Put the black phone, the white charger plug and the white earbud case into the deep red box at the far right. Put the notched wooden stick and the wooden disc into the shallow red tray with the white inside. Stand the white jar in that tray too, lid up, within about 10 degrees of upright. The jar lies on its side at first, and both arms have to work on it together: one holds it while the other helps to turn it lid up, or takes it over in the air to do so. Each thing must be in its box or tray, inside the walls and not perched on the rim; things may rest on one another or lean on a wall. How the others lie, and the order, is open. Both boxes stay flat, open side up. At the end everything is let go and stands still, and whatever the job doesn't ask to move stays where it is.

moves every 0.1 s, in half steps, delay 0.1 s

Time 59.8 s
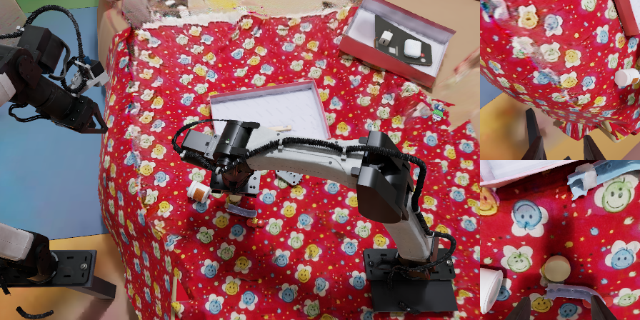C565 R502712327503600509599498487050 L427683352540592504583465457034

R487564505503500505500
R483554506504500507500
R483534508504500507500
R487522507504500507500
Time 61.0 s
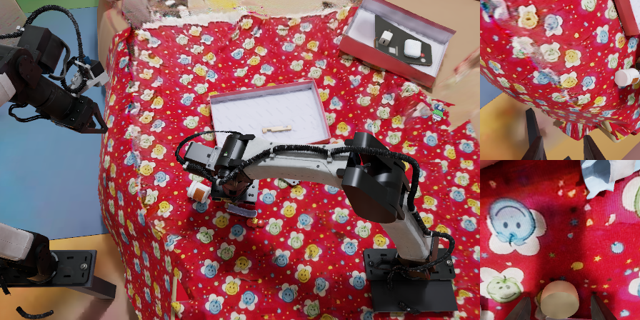C565 R501722327502600509599500488050 L427683352540592504583465457034

hold
hold
hold
R502500501502500500475
R502500501502500500475
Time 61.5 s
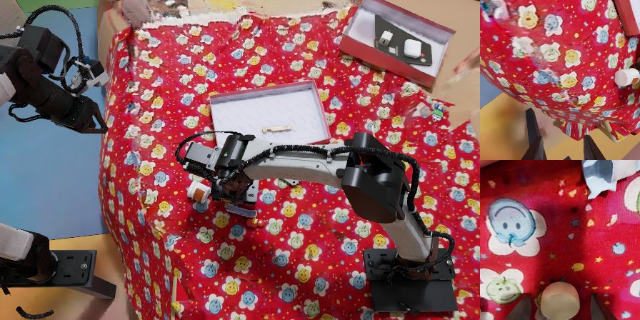C565 R501722327501600510599500488044 L427683352540592504583465457034

R500498502502500500487
hold
hold
hold
R500498502500500500507
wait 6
R500472502
R500448502
R503400512500496500500
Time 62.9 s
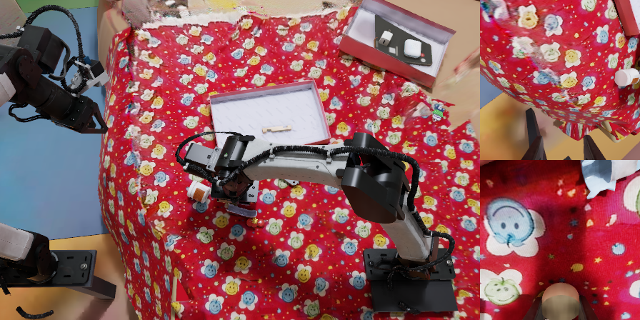C565 R501722327502600510599499488028 L427683352540592504583465457034

R508362523500492500500
R529372569500470500500
R556400610501450496500
R580444643500434492500
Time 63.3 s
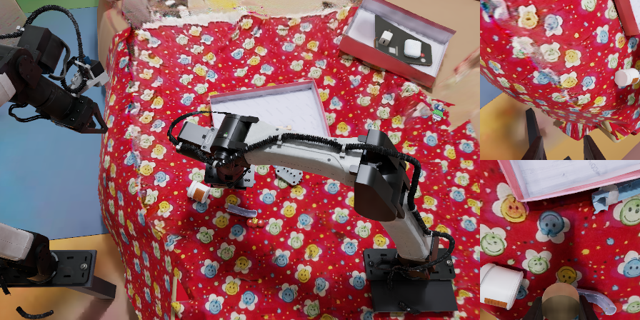C565 R498708330498599511600503492028 L427683352540592504583465457034

R577464654499422494500
R561478650500412498500
R548494645498406499500
R541516636495406497500
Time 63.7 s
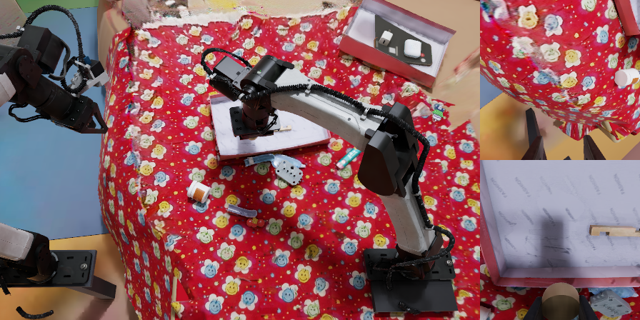C565 R512701361497599514598500522028 L427683352540592504583465457034

R540528630493406498500
R526552582489426498500
R511570538490444500500
R498566499488462501500
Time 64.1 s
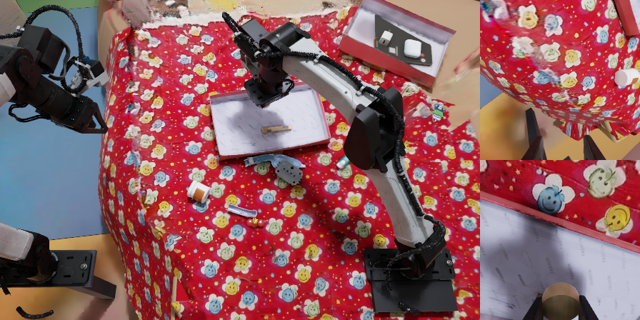C565 R521708384497599513585495553028 L427683352540592504583465457034

R478556487491474506500
R470532497497484511500
R471518499498488511500
R473510498498490511500
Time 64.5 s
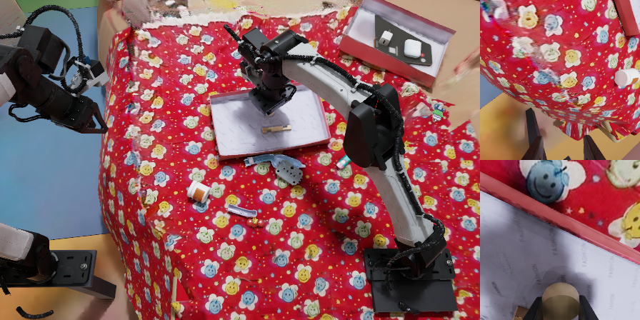C565 R523715383499600509579495561028 L427683352540592504583465457034

R474508496498492511500
R476508496496492509500
R478510495496494509500
R480508495496494507500
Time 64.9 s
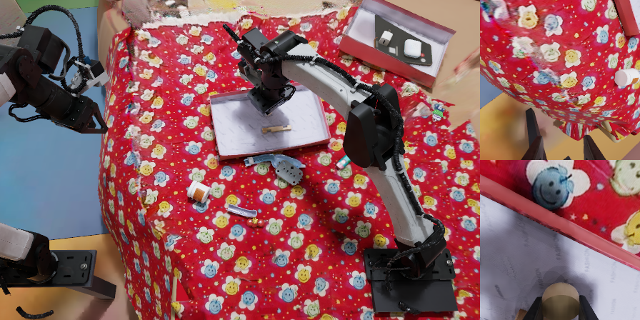C565 R522715384498600509578496562028 L427683352540592504583465457034

R485504497498496507500
R492500500
R496498501
R499498502
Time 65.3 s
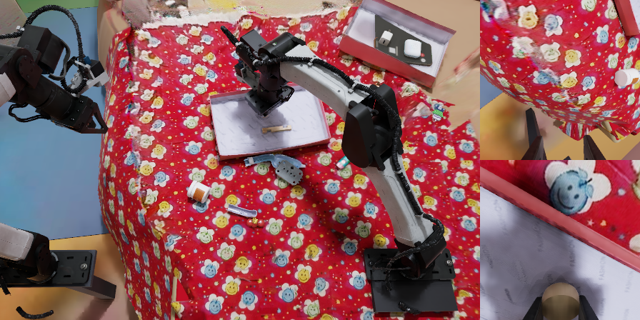C565 R520716383494600507577500564028 L427683352540592504583465457034

hold
hold
R502498501
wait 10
R502498501502500500527
R502498501502500500527
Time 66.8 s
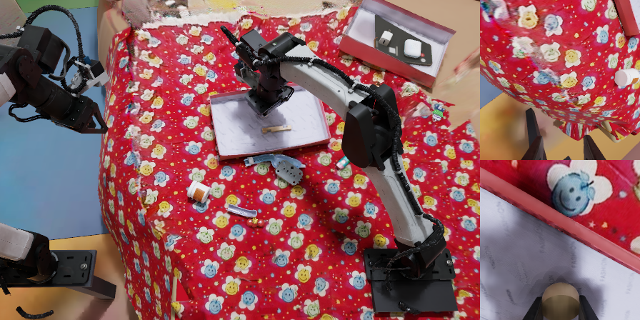C565 R519716383494600507576500564028 L427683352540592504583465457034

R500498502502500500516
hold
R500472500
R500448500502500501500
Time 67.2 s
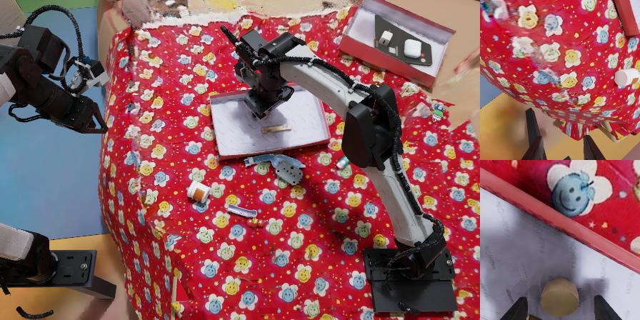C565 R519716383494600507576500564055 L427683352540592504583465457034

R482414478508496506500
R469396448508490508500
R446416396506482509500
R421430361509474510500
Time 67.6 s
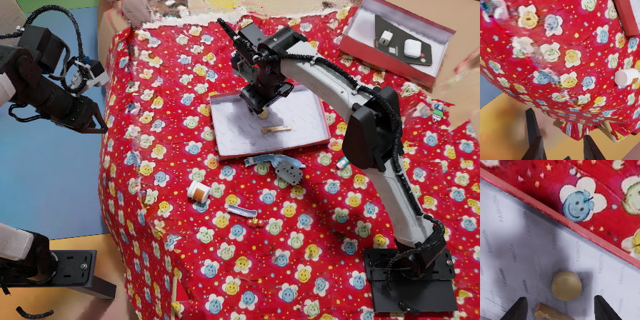C565 R516709381491599510575500567055 L427683352540592504583465457034

R407452346510472514500
R391468358515472519500
R392476370516476523500
R392474380516478525500
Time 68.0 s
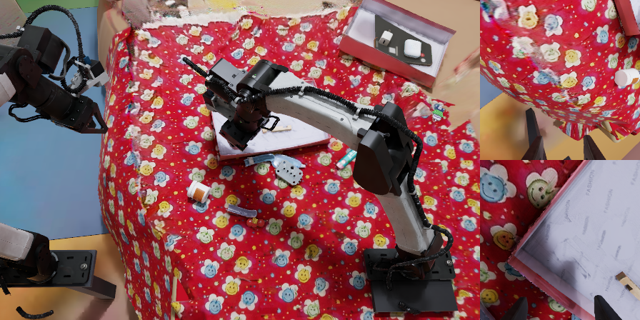C565 R502706354487599509560501580055 L427683352540592504583465457034

R397468389516482525500
R400464395517482527500
R422464418516488523500
R440464439515494519500
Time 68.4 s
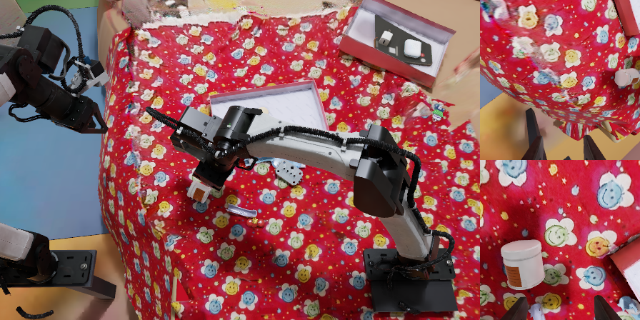C565 R486707332478597510546502589055 L427683352540592504583465457034

R463462476512500516500
R481464498510506514500
R489464513509508512500
R494466516509508510500
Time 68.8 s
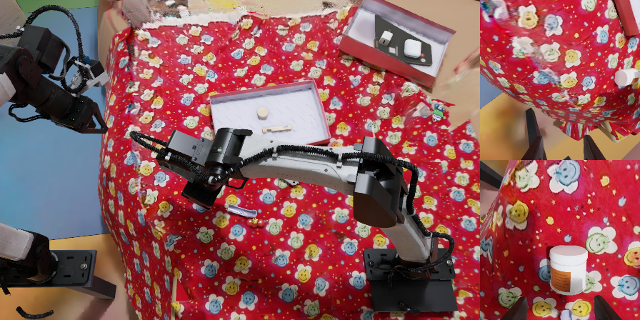C565 R481707325474596511541501591055 L427683352540592504583465457034

R495466514506506509500
R497468513506506509500
R497468511506506509500
R496472509506504507500
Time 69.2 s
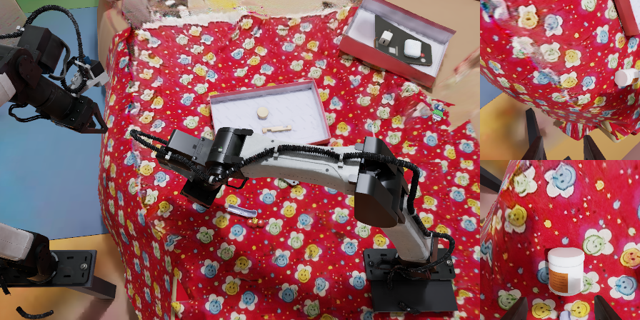C565 R480705326472595513543500590055 L427683352540592504583465457034

R499486506
hold
R500508502
R500508500
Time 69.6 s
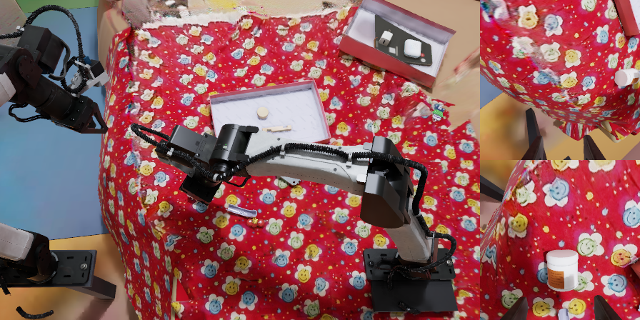C565 R480702327470594515544500590055 L427683352540592504583465457034

R500508500
R500508498
R500506498
R500506498
R500506498
R500506498
R500506498
R500506498
R500506498
R500506498
R500506498
R500506498
R500506500
R500532502498496500511
R500560502498494500511
R500584502498492499505
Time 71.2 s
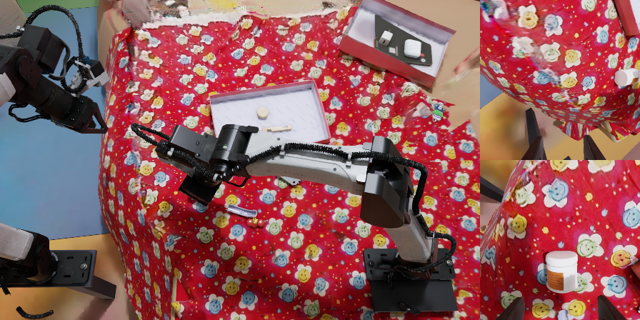C565 R480702327469594515544500590060 L427683352540592504583465457034

R497588503498492500500
R489568505499494504500
R488552501499494504500
R488528501499494506500
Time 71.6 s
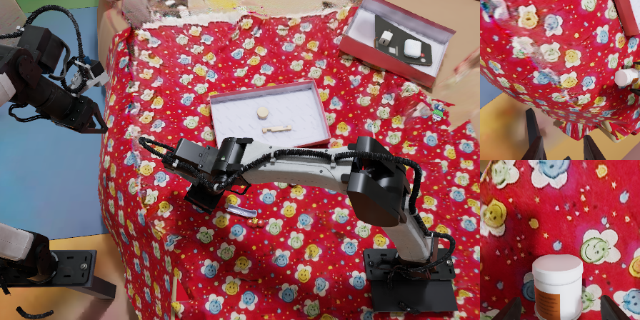C565 R482716327472595515543499590065 L427683352540592504583465457034

R490514500499494506500
R496510499499494502500
R497508497
R499508496
